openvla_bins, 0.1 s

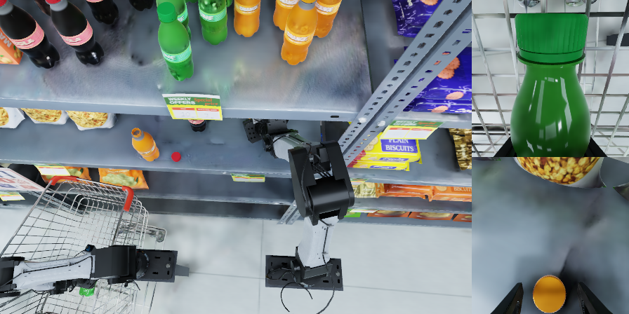R 58 -116 1007, -30 -31 90, 90 -40 16, 54. L -570 465 1209, -1 30 96, 98 20 -6, 52. Camera 910, 0 -37 -93

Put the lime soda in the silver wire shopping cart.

128 128 128 128 128 128 44 128 128 128 129 127 129 185
